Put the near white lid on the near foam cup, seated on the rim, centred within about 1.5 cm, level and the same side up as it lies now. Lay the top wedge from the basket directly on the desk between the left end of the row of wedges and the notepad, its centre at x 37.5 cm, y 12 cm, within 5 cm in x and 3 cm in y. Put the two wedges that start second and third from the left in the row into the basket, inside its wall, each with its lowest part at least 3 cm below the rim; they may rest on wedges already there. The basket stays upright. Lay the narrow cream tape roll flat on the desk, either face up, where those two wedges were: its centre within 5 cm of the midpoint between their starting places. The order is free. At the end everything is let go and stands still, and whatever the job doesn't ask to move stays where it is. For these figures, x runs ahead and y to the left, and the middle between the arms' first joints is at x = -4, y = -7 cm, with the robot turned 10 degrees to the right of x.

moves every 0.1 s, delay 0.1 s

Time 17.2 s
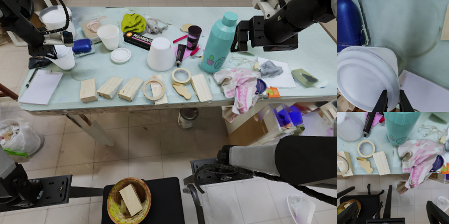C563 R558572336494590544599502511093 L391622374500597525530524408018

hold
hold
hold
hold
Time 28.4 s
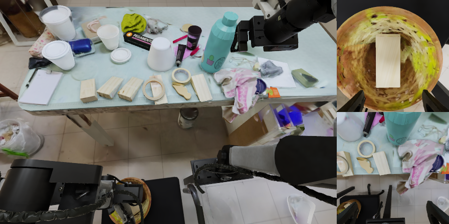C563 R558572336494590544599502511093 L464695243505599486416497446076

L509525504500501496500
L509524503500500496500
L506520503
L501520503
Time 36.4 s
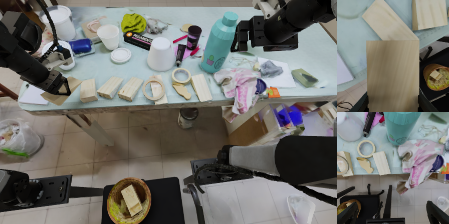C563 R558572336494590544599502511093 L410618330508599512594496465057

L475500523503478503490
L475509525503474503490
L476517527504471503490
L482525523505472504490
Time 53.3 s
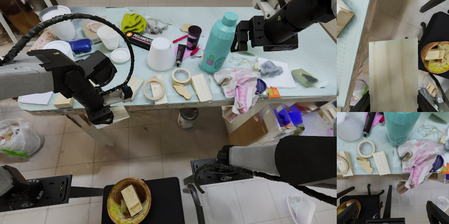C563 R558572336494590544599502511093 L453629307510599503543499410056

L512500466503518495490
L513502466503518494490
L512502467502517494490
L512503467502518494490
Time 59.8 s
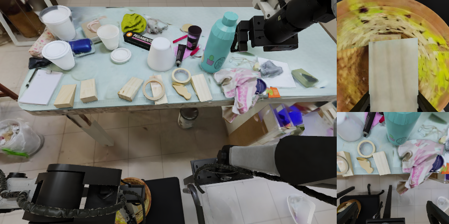C563 R558572336494590544599502511093 L464703243503599485415495447056

L509515500500500495490
L507514500500500496490
L504516500
L501513500
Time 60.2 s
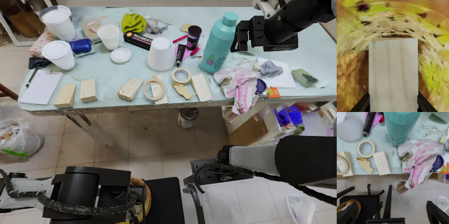C563 R558572336494590544599502511093 L466708243507599485415498447056

L501510500
L502508500
L502509501
L501509501
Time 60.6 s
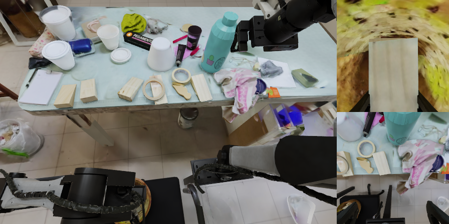C563 R558572336494590544599502511093 L466712243507599485415498447056

L500510501
L499507500
L499504500
hold
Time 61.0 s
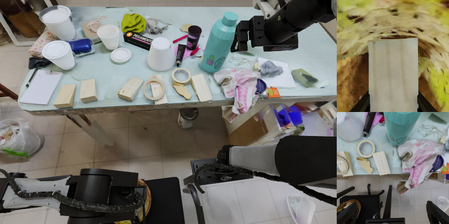C563 R558572336494590544599502511093 L467715243507599485415499447056

hold
hold
L498501500
L497501500
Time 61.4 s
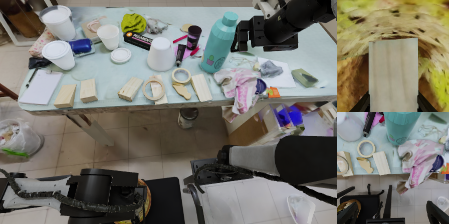C563 R558572336494590544599502511093 L467715243508599485415499447056

L497501500
L497500500
L497500500
L497500501
L497500501
L497500500
L497500500
L497500500
L497500500
L497500500
L497500500
L497500501
L497500501
L498500500
L498500500
L498500500
L497500500
L497500500
L498500500
R500500500500500500484 L498500500500500501521
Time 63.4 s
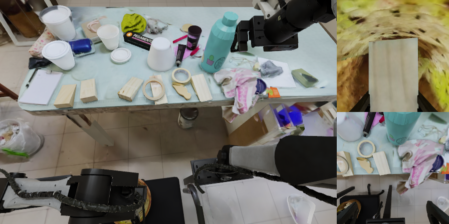C563 R558572336494590544599502511093 L467715243508599485415499447056

R500500500500500500484 L498500501501500501521
R500500500500500500491 L497500500500500501516
L497500501
L497500501
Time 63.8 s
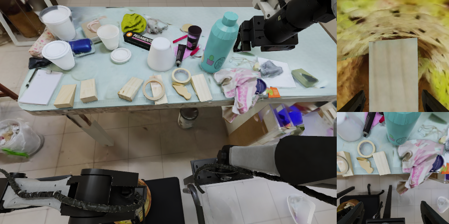C563 R558572336494590544599502511078 L467715243508599485415499447076

L497500500
R489503501500501500500 L502490500
R479507502499503500500 L506480499
R467512503498504500500 L508466499
R463513504499507500500 L511454499
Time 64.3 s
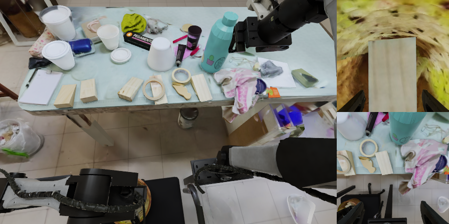C563 R551574336492591541599502513077 L468712243508599485415499447076

R465513506500510500500 L509451500
R466513507500512500500 L501452501501496500500
R467513509500513500500 L497453502502492501500
R466515510499513499500 L493453502502488502500
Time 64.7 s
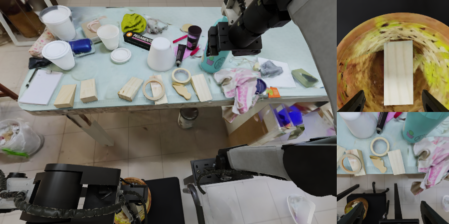C563 R537578337493591540599503510077 L469697243510598485416501446076

R477513509500512499500 L496465503502490502500
R476513508500512499500 L496465506504488501500
R473512508500512499500 L494464510505485501500
R465514508500511499500 L491457513505483501500
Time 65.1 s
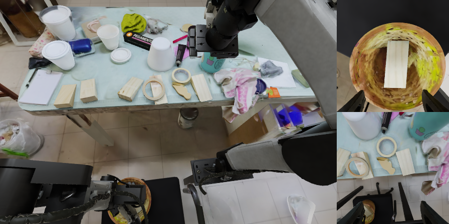C563 R527582338496592538600503503077 L468686243512598487422501437076

R473511508500509499500 L497465511504486500500
R474506510502510500500 L496467516505485501500
R471504511503510500500 L492467520505483502500
R463506510503509500500 L489462525505481502500
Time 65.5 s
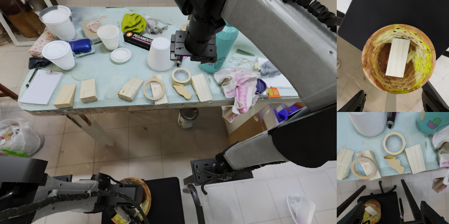C563 R518587339499594535600502498077 L468676245515598489429503430076

R471507508502508499500 L492468522505484501500
R473508508502509499500 L492470524505485501500
R471507509502510499500 L488471528505484503500
R463508509501509499500 L489466533505482502500
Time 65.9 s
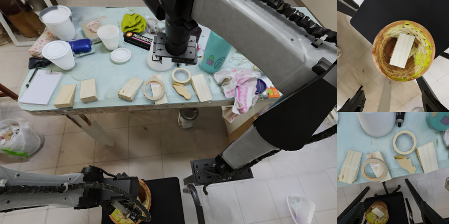C563 R506591340500594534600502493077 L467666250516598493440505420076

R472508507501508499500 L492471527505485501500
R475510505500508498500 L492471527505486501500
R474509504500509498500 L492469529505485501500
R465510506500508498500 L492463535506482500500
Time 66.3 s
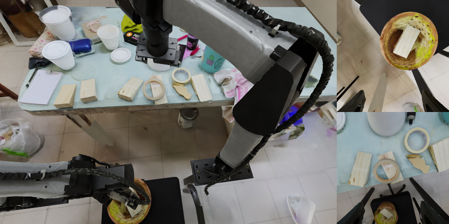C563 R495594342501594533599503488077 L464659257515599497451505413076

R474510503500507497500 L496468528505486499500
R477513502499507497500 L492469527505486499500
R476513503499508496500 L487470527505485500500
R468514505500508497500 L485465532506483500500
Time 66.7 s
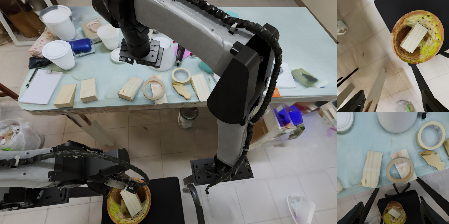C563 R483597343502595532598504483077 L462650265516599502464507407076

R477514502499507496500 L491469526506486499500
R482521499498507495500 L489469526505486499500
R484524500498508495500 L484470527505485500500
R478529501498509496500 L480465531505482499500
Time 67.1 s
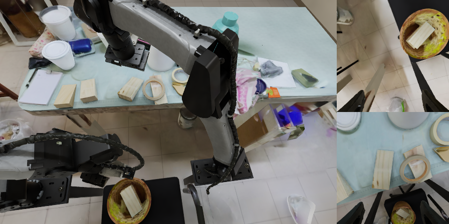C563 R473602345503595530597504478077 L458643272516598506477509403076

R483526500499507496500 L486470525506486499500
R489530499498507496500 L483470524506486499500
R493533499499507496500 L479470525505485500500
R492537501499507497500 L475466529506482499500
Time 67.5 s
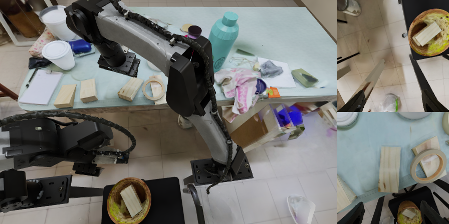C563 R466611345506596528596502471077 L453636278516598510491512401076

R493539500499506497500 L473463531506481498500
R496538499498505497500 L470464529506481499500
R498532499499504498500 L468466528506482500500
R499522499499503498500 L466467525506483500500
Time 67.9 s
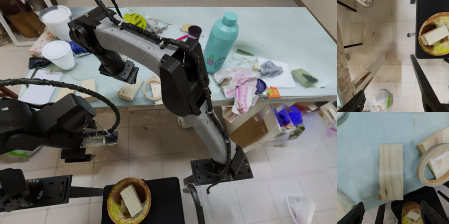C563 R464621346508596526594501466077 L444626288516597516513514402076

R499515499 L464468525506483500500
R500509499 L463468525506483500500
R501508498 L462468524506484501500
R501508498 L462469522506485501500
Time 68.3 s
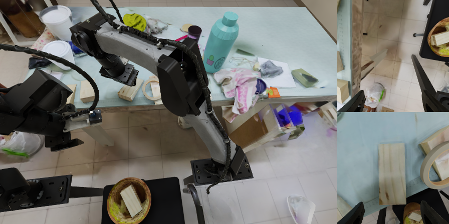C563 R464623346508596526594502465077 L435619294513597521530516406076

R501507498 L461469521506485501500
R501506498 L471476514506490501500
R501504498 L472477513506491501500
R501503498 L472478512505491501500
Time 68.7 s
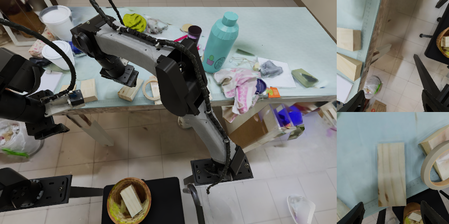C563 R464624346509596526593501464077 L424613300509596525545518412076

R501503498 L470476514506490500500
R501503498 L475477513506492500500
R501503498 L483482508505495500500
R501503498 L486483506504496500500
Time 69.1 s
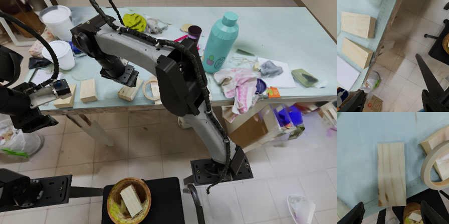C563 R464624346509596526593501464077 L416609304506596528554520418076

R501503498 L488484506504496500500
R501502498 L488484506504496500500
R501503498 L489486506504497500500
R501502499 L490487505504497500500
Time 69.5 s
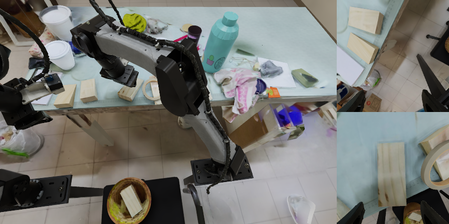C563 R464624346509596526593501464077 L412607306505595529557521421076

L490488505504497500500
L491487506504497500500
L492487506504497500500
L495488505503498500500
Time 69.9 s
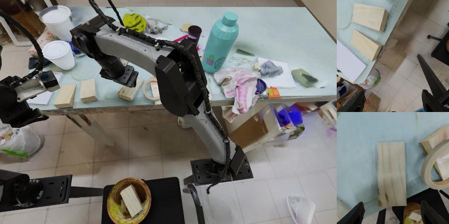C563 R463624345509596526593501464077 L410606306504595530560522423076

L496490503503499500500
L497491502503499500500
L497491502503499500500
L497491502503499500500
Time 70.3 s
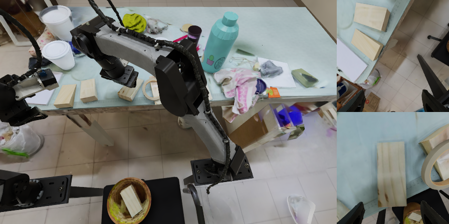C563 R463625345510596525593500464077 L409606307505595530560521423076

L497490502503499500500
L497491502504499500500
L497490502504499500500
L497490502504499500500
L497490502504499500500
L497490502504499501500
L497490502504498501500
L497491502504498501500
L497491502503499501500
L497491502503499501500
L497491502503499501500
L497492502503498501500
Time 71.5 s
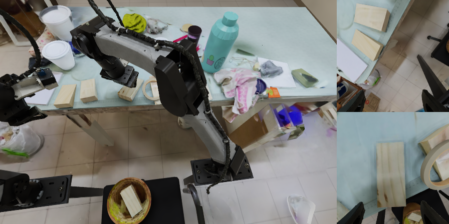C563 R464625345510596526593500464077 L409605307505595530560521423076

L497493501503498501500
L497493501503499501500
L497493502503499501500
L497493502503499501500
L497493501503498501500
L497493501503498501500
L497493502503499501500
L497493501503499501500
R501506507500499500493 L497493501503499501500
R503511514500497500493 L497493502503498501500
R504520516 L497493501503498501500
R504526516501497501500 L497493501503499501500
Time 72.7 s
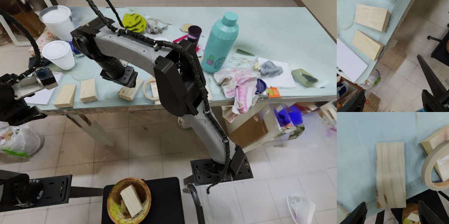C563 R464626346510596526594499465071 L409605307505595530560521423076

R505523513 L497493501503499501500
R502522509 L497493501503499501500
R499518507 L497493502503498501500
R500519505 L497493502503498501500
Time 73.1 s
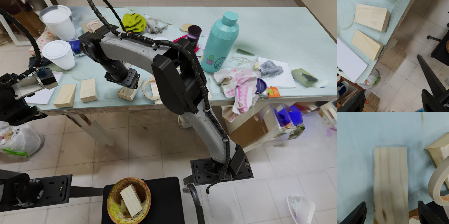C563 R465633348510596526594499466071 L409605307505595530560521423076

R501516504 L497493502503499501500
R500513505 L497493501503499501500
R501513504 L497493501503499501500
R502514503 L497493502503498501500
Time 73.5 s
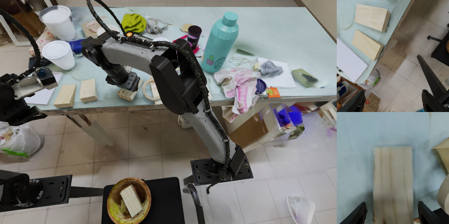C563 R464636349509596526594500467071 L409605307505595530560521423076

R503515502 L497493502503498501500
R503515503 L497493501503499501500
R503513502 L497493501503499501500
R504511502 L497493502503499501500
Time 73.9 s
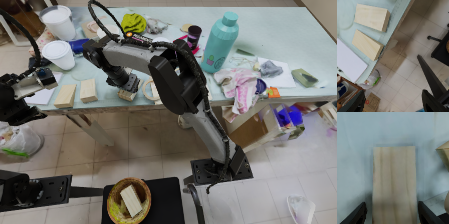C563 R464639349509596527594501467071 L409605307505595530560521423076

R504509502 L497493502503498501500
R504507502 L497493501503498501500
R504507502 L497493501503499501500
R505507501 L497493502503499501500
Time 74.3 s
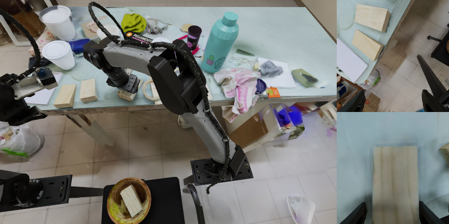C563 R464640349508596527594501467071 L409605307505595530560521423076

R505507501 L497493502503499501500
R505507501 L497493502503498501500
R505506501 L497493501503498501500
R505506501 L497493502503499501500
R505506501 L497493501503499501500
R505506501 L497493502503499501500
R505506501 L497493502503498501500
R504505502 L497493502503499501500
R503503502 L497493501503499501500
R503503502 L497493501503499501500
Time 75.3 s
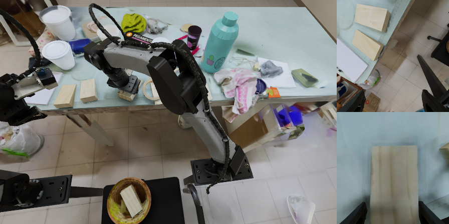C563 R464641349509596527594500467071 L409605307505595530560521423076

R503503502 L497493501503498501500
R503503502 L497493501503498501500
R503503502 L497493502503499501500
R503503502 L497493502503499501500
R503503502 L497493501503499501500
R503503501 L497493501503498501500
R501502500 L497493501503498501500
L497493501503499501500
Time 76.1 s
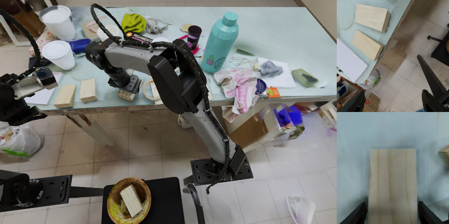C563 R465641350509596527594500467071 L409605307505595530560521423076

L497493502503499501500
L497493502503499501500
R499500499499500500471 L497493502503498501500
R499500499499500500471 L497493501503498501500
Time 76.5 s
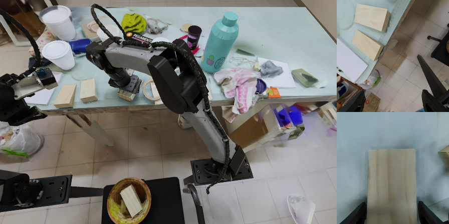C563 R465641350509596526594500467064 L409605307505595530560521423076

R499499500500500500485 L497493501503499501500
R498499500500500500486 L497493501503499501500
R498500500500500500486 L497493501503499501500
R497488501 L497493502503498501500
R496477502 L497493502503498501500
R496455501500498501490 L497493501503499501500
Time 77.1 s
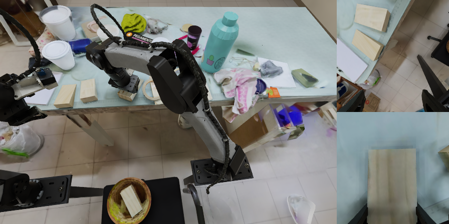C563 R465641350510596526594499467057 L409605307505595530560521423076

R498438500501496501490 L497493501503499501500
R503437480502491500490 L497493501503499501500
R507443459502487499490 L497493502503498501500
R511461447502487498490 L497493502503498501500
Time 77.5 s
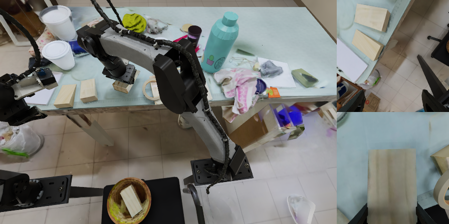C563 R465627348508596527596500472057 L409605307505595530560521423076

R502470446504488501490 L497493501503499501500
R497481452506490504490 L497493502503499501500
R495487471506494505490 L497493501503499501500
R495489474506495506490 L497493501503498501500
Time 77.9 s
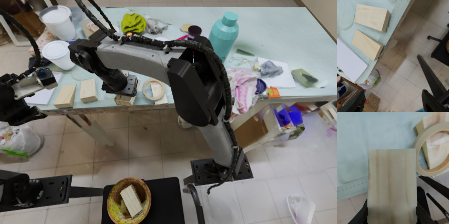C563 R467624331509596527599495485057 L409605307505595530560521423076

R493488472507495507490 L497493501503498501500
R495489463507495506490 L497493501503499501500
R492486470506496507490 L497493502503499501500
R492488471506496508490 L497493501503499501500
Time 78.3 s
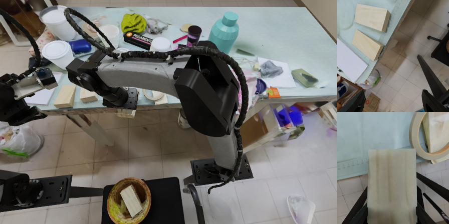C563 R468627320507595530600495492057 L409605307505595530560521423076

R494491470506497507490 L497493501503498501500
R497493464506496506490 L497493501503498501500
R494490471506497507490 L497493501503499501500
R494492470505496507490 L497493501503499501500
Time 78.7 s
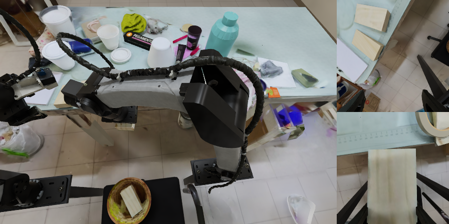C563 R468629309505595532600495499057 L409605307505595530560521423076

R495493470506497508490 L497493501503499501500
R497496464506496507490 L497493501503498501500
R495494471505497507490 L497493502503498501500
R494495471504497507490 L497493501503499501500
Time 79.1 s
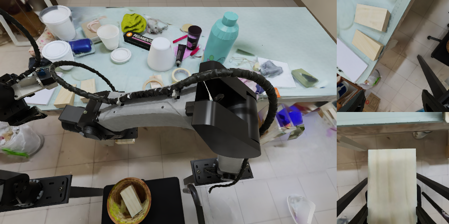C563 R469633297501594535600496506057 L409605307505595530560521423076

R494497471504497507490 L497493501503499501500
R497500465505496507490 L497493501503499501500
R496496471504497507490 L497493502503498501500
R495497471504497507490 L497493502503498501500
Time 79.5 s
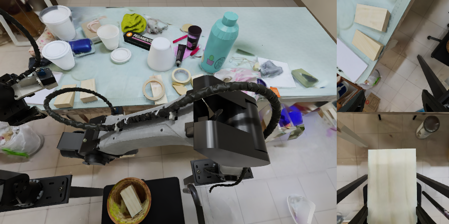C563 R469637287498593537599496513057 L409605307505595530560521423076

R494498471504497508490 L497493501503499501500
R496503466504496507490 L497493501503499501500
R497501471503497506490 L497493501503499501500
R496503471503498506490 L497493502503498501500
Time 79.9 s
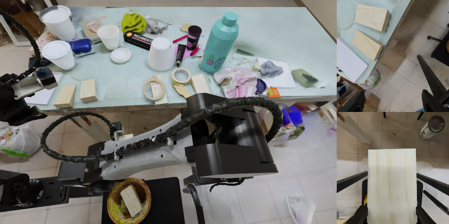C563 R469640274493592539598499521057 L409605307505595530560521423076

R497508471503498505490 L497493502503498501500
R499515466504496504490 L497493501503499501500
R500513472503497503490 L497493501503499501500
R500514473503497503490 L497493501503499501500
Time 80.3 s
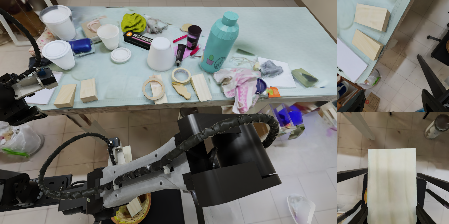C563 R469644265489591540596500526057 L409605307505595530560521423076

R498514473503497504490 L497493502503498501500
R499518468503496503490 L497493502503498501500
R500514473503497503490 L497493501503499501500
R500516474503497503490 L497493502503499501500
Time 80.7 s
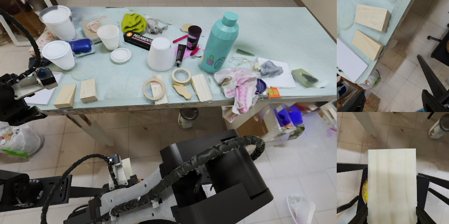C563 R470652254486590541594499534057 L409605307505595530560521423076

R498518475503497504490 L497493501503499501500
R498523472503495504490 L497493501503498501500
R497517476502496504490 L497493501503498501500
R495518479502496505490 L497493501503499501500
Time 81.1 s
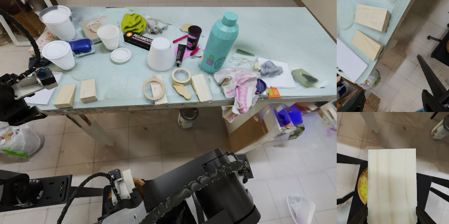C563 R471659247485590542592498538057 L409605307505595530560521423076

R493523482502496505490 L497493501503499501500
R494531480503494505490 L497493501503499501500
R494523482502495504490 L497493501503498501500
R492521485501495505490 L497493502503498501500
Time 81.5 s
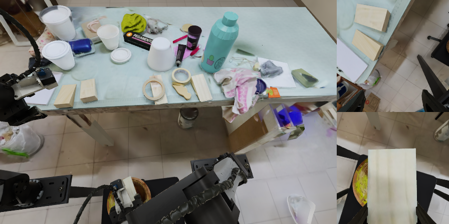C563 R473669242482589543590497544057 L409605307505595530560521423076

R490518489501496506490 L497493502503499501500
R490520491501496506490 L497493501503499501500
R492519491502495504490 L497493502503499501500
R492514491502495504490 L497493501503498501500
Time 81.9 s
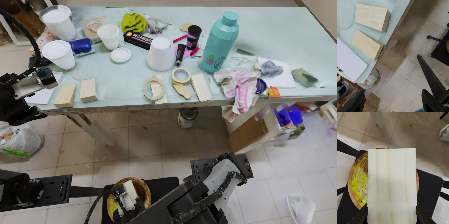C563 R472678240479588543588498547057 L409605307505595530560521423076

R492509492502496504490 L497493502503498501500
R491506493501496504490 L497493501503499501500
R492504494501497504490 L497493501503499501500
R492504495501497503490 L497493501503499501500
